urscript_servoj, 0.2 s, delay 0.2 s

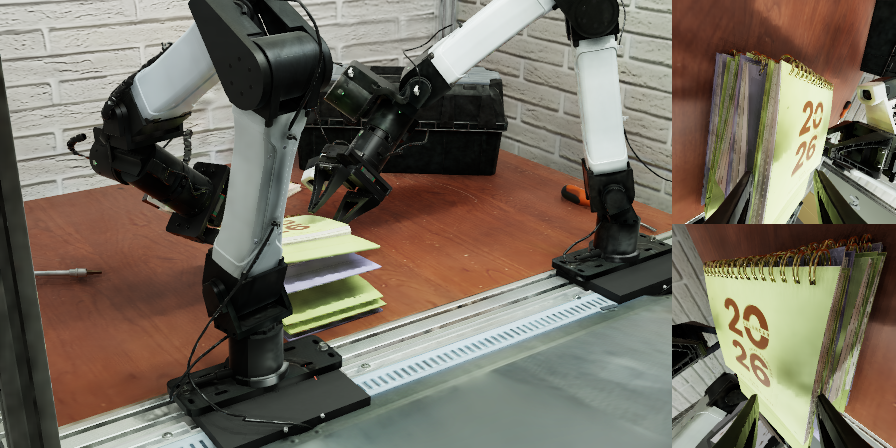R joints 50 102 62 -15 -36 65, 198 85 101, -15 73 -66, -13 -68 -72, 46. L joints 13 75 42 -59 48 -6, 206 220 111, 13 -74 -66, 29 -61 74, 46. Camera -753 683 563, 77 -50 -39, -54 -84 1
servoj([0.8763, 1.7877, 1.0904, -0.2591, -0.6222, 1.1409]) # right
rq_move(130) # right
servoj([0.2207, 1.3117, 0.7271, -1.0319, 0.8461, -0.1125]) # left
rq_move(129) # left

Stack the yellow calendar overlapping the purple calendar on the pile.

servoj([0.8547, 1.7992, 1.0734, -0.2172, -0.6354, 1.1159]) # right
rq_move(131) # right
servoj([0.2195, 1.3262, 0.7088, -1.0381, 0.8250, -0.1201]) # left
rq_move(131) # left
